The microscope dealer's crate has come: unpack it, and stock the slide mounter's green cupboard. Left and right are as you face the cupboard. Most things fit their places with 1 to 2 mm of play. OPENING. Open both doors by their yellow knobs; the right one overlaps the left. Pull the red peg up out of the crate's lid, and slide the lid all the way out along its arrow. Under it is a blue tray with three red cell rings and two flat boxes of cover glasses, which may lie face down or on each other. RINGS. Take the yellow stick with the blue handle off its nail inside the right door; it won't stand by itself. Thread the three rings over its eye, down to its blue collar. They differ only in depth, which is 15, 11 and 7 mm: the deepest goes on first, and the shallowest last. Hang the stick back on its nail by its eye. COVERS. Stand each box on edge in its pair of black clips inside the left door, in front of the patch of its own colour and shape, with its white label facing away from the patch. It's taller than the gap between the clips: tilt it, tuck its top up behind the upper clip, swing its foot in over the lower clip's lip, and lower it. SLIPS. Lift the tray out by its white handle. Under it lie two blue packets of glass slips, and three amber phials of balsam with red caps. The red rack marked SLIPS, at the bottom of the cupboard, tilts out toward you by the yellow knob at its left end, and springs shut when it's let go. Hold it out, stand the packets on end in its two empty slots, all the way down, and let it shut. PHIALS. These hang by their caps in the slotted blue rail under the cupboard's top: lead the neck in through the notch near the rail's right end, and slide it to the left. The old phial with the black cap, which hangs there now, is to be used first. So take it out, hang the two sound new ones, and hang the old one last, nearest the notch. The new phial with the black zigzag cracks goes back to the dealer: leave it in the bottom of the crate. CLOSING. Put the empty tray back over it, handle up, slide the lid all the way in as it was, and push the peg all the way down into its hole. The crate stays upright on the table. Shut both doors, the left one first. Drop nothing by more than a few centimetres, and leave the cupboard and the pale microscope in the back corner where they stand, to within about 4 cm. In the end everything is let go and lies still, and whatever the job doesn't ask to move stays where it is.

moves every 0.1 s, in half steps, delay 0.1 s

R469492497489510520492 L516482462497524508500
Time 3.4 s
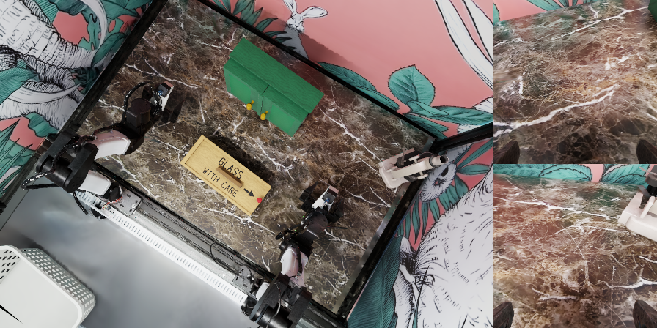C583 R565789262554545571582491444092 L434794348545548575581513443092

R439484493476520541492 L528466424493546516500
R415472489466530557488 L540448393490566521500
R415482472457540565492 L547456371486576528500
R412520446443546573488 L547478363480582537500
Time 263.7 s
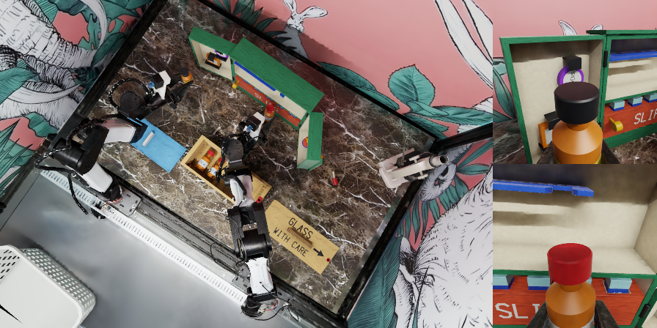C583 R516772323564505577577495436031 L454764350584494554554497416031

R483434517521492499490
R482456510516492499490
R483460508514494500490
R483462508514494500490
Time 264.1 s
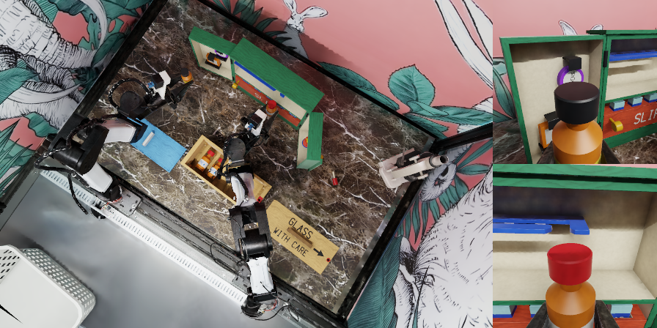C583 R516767325564500577577498436031 L454764350584494554554497416031

R483462508514494500490
R484466507511494500490
R486474506508496500490
R489486503
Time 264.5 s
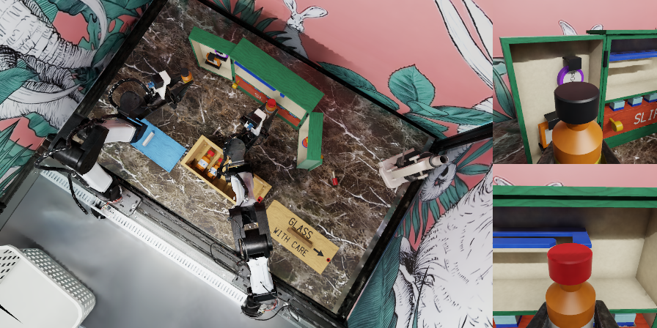C583 R516764326562496578578501437031 L454764350584494554554497416031

R493490501
R497496500
hold
hold
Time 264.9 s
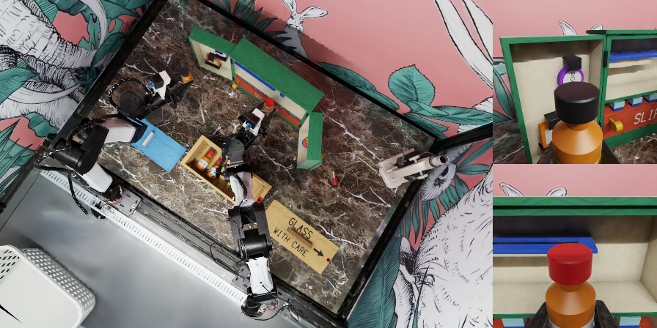C583 R514762326562495579579502438031 L454764350584494554554497416031

R506498506
R510500510499500501490
R511502514
R514512514494498503490
R516520516492500503490
R520524517490500504490
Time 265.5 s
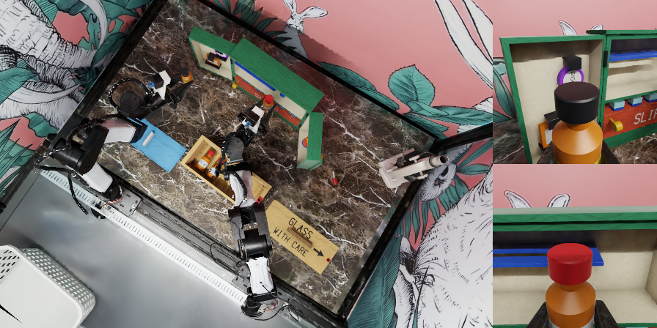C583 R514760328560494579580503440031 L454764350584494554554497416031

R518524513492500503490
R514526509492500503490
R510530504493500501490
R510528504493502501490
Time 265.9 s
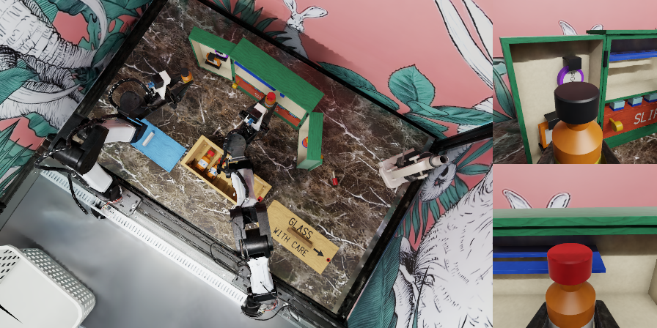C583 R515760329560495580580503440031 L454764350584494554554497416031

R510526501494502503490
R510524501494502503490
R510520501
R508516500
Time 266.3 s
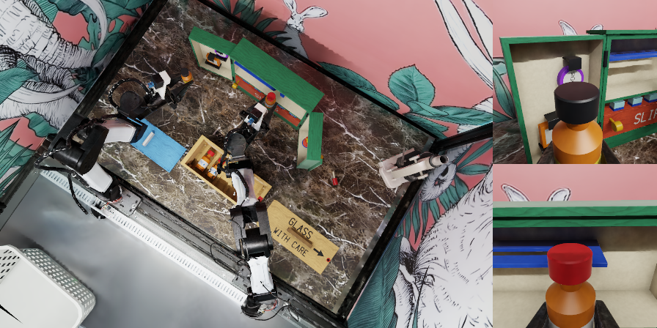C583 R516761330560497580580502440031 L454764350584494554554497416031

R506510500
hold
hold
hold
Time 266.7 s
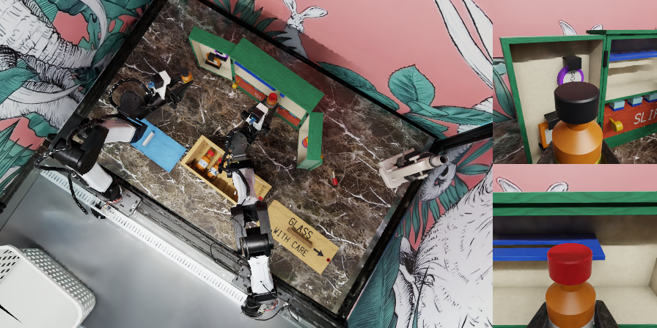C583 R517763330561498579579502439031 L454764350584494554554497416031

hold
R501498504
R506498508
R507498513
R511498514
R508498514
R507500513
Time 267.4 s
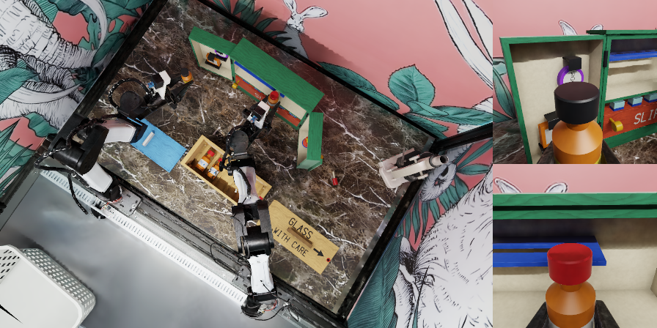C583 R518763332561498579579502439031 L454764350584494554554497416031

R506500514
R506500511
R506500511
R506498511
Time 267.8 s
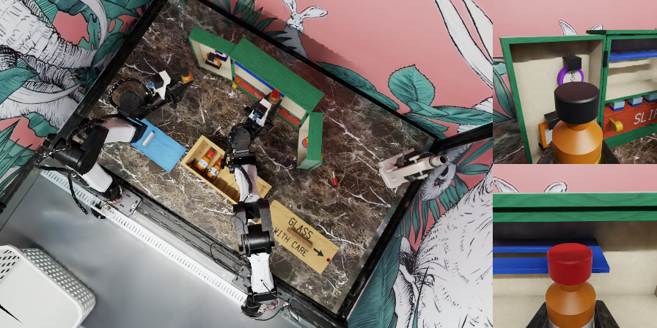C583 R519763333561498579579502439031 L454764350584494554554497416031

R506498514
R506498514
R508498514
R508498514
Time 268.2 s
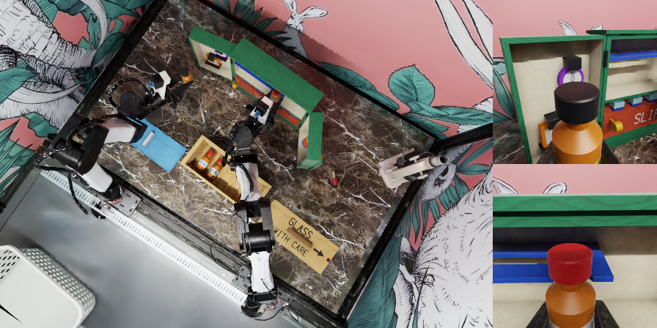C583 R520763335561498579579502439031 L454764350584494554554497416031

R504498510
R500498506
hold
hold
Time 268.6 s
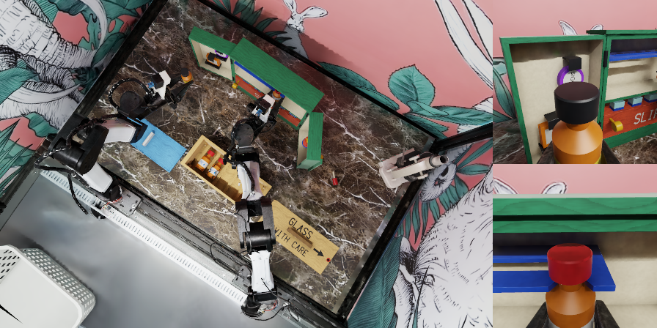C583 R521763336561498579579502439031 L454764350584494554554497416031

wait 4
R503498508
R507498513
R508498517
R510502516
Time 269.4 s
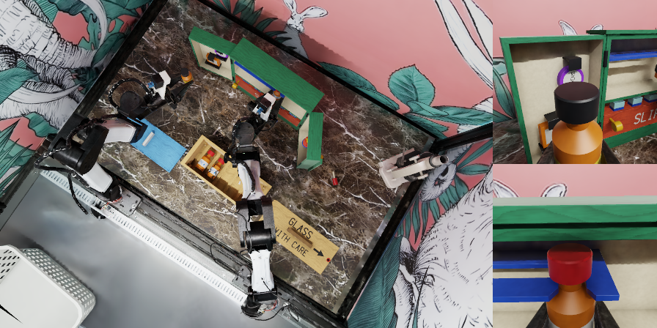C583 R522762337561498579579503439031 L454764350584494554554497416031

R497502514
R483504514499498499490
R469504517499496499490
R462502521499494499490
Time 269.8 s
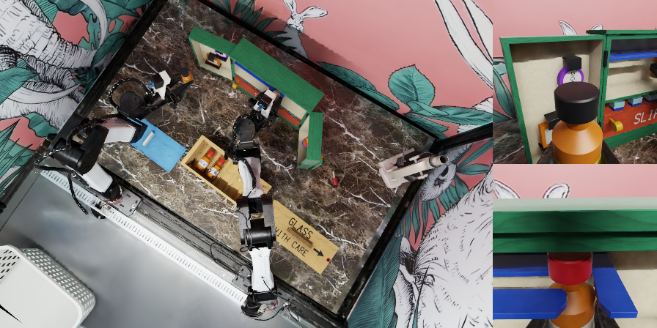C583 R521762340561498580580503440031 L454764350584494554554497416031

R450502530499484499490
R441502537499476499490
R435500540499470499490
R432502542499466499490
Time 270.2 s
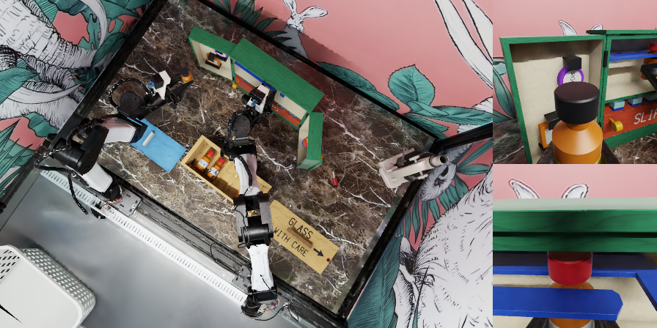C583 R515762345553497585585503447031 L454764350584494554554497416031

R446500531499474499490
R452502528499476499490
R455502525499478499490
R455502525500478500490
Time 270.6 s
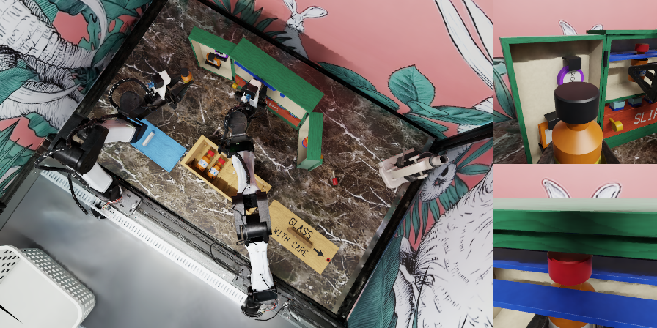C583 R508762350542497591591502458031 L454764350584494554554497416031

R463502520500482500490
R469502517500484500490
R472502514500488500490
R475502514500488500490
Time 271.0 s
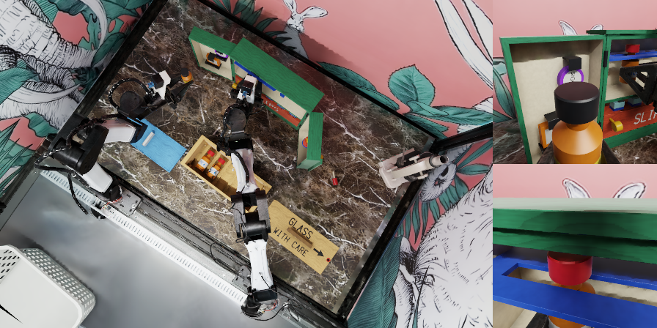C583 R505762353535497593594502465031 L454764350584494554554497416031

R476502516500490500490
R480502511500492500490
R487508507
R493514501
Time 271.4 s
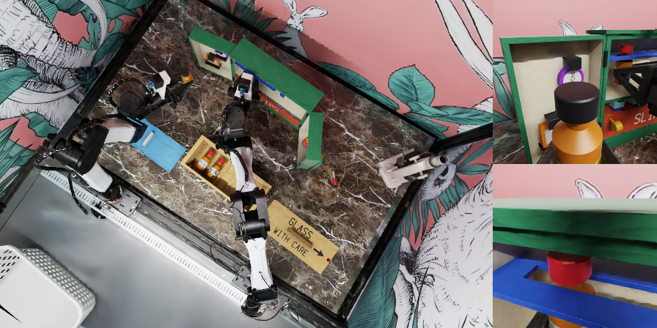C583 R502762355530497595595502470031 L454764350584494554554497416031

R496514501
R497510500
R497506500
R497506500
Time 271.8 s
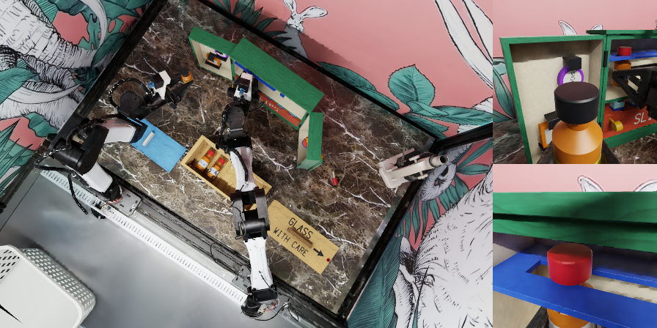C583 R501763355530497595595502470031 L454764350584494554554497416031

R497506500
R497506500
R499506499
R499506499
R499506499
R499506499
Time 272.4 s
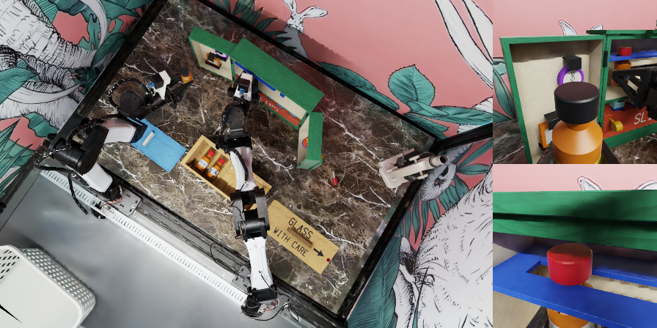C583 R501763355530497595595502470031 L454764350584494554554497416031

R499506499
R499506499
R499506499
R499506499
R499504499497500500514
R499502499497500500509
R492504472497500500505
R485506445
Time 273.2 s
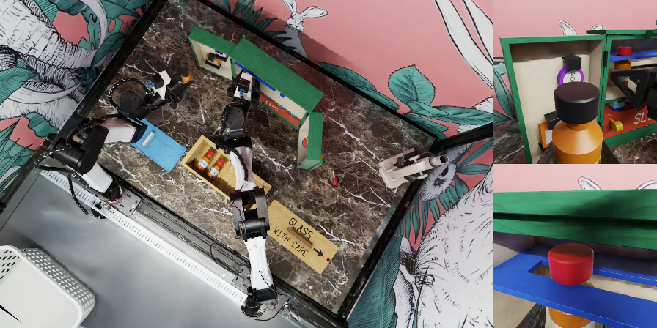C583 R501764355530497595595503470041 L454764350584494554554497416031

R475498421493500504500
R472474412492504508500
R468464408475510520500
R463458407460514528500
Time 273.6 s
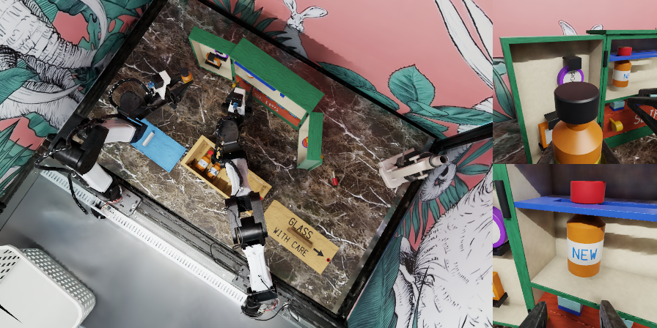C583 R495772343528507596596500472040 L454764350584494554554497416031

R461456404448516535500
R462472400439518538500
R466502392428520538500
R470522388421520537500
